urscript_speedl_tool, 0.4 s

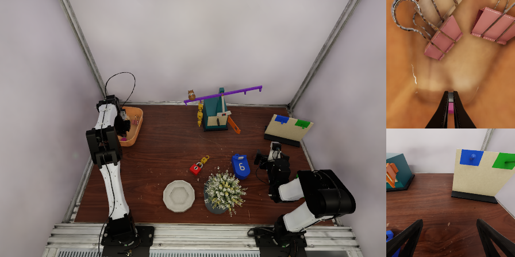R 386 816 501, 16 29 94, 99 -7 -14, 92. L -355 860 628, 0 100 8, 100 -1 7, 9. Camera 894, 2 79 62, 100 -2 0

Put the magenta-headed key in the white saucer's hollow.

speedl(in_tool([0.000, 0.000, 0.000, 0.00, 0.00, 0.00]), a=5) # right
rq_move(2) # right
speedl(in_tool([0.002, -0.001, 0.001, 0.00, -0.01, 0.00]), a=5) # left
rq_move(255) # left
